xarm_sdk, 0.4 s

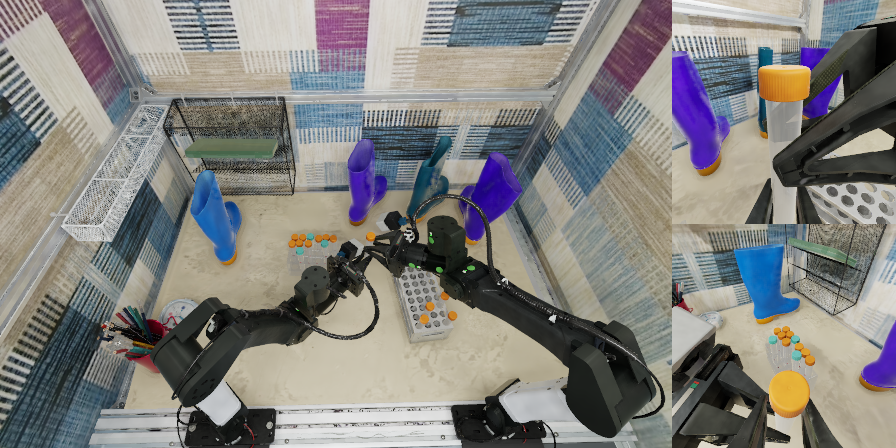R 334 -26 245, 48 83 -30, 87 -50 -1, 25. L 333 -17 201, 71 -71 -3, -71 -71 0, 14. Camera -114 60 889, 62 0 -78, -2 -100 -1
right.set_servo_cartesian([334.0, -26.0, 245.0, -178.9, -72.7, 58.9])
right.set_gripper_position(231)
left.set_servo_cartesian([332.9, -17.0, 201.0, -179.4, -88.3, -45.8])
left.set_gripper_position(127)

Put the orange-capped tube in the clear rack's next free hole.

right.set_servo_cartesian([334.8, -26.0, 245.0, -178.8, -72.7, 59.0])
right.set_gripper_position(42)
left.set_gripper_position(64)
